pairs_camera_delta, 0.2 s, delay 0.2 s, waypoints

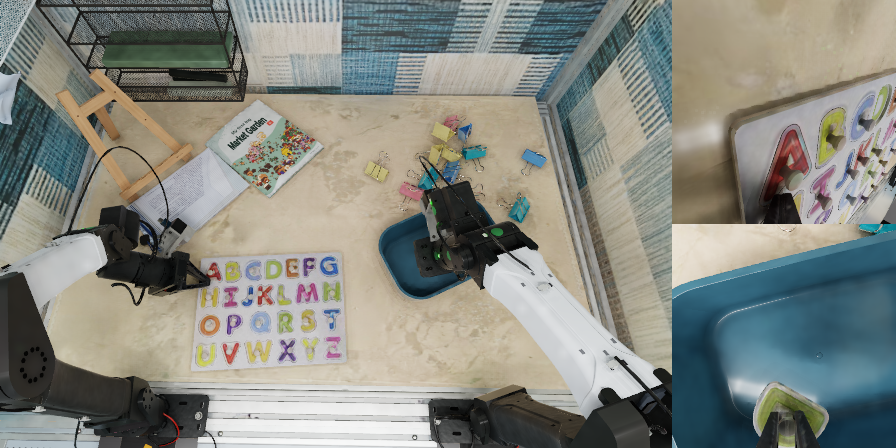R 184 59 738, -6 11 99, 98 -20 8, 8. L -273 118 794, 66 28 70, 75 -31 -58, 0. Camera 791, -1 -40 -92

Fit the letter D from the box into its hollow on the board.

R: position x=-2 y=-4 z=-3 rotation rx=+0.6 ry=-0.3 rz=-0.1 grip=-8 | L: position x=-8 y=+10 z=+9 rotation rx=-1.4 ry=-3.7 rz=+2.0
